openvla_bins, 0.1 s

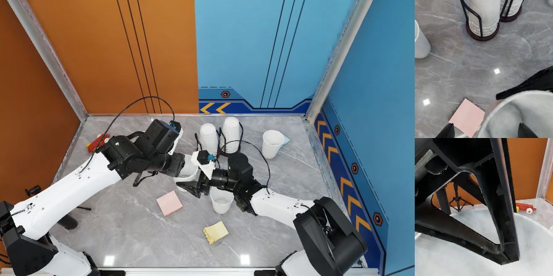R -75 112 756, -97 -11 20, 21 -74 64, 79. L -102 74 742, 28 13 95, 91 27 -30, 53. Camera 878, 0 -64 -77

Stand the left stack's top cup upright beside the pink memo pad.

128 128 128 128 128 128 185 128 129 129 128 128 128 142
